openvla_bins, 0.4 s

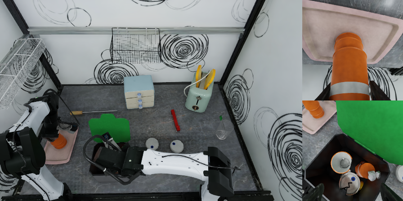R -156 235 734, -39 10 91, 80 -45 39, 85. L -493 171 869, -32 67 66, 18 73 -65, 54. Camera 895, 1 -63 -77

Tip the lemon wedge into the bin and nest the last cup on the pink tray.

166 116 136 119 137 133 244 128 128 128 129 129 128 85
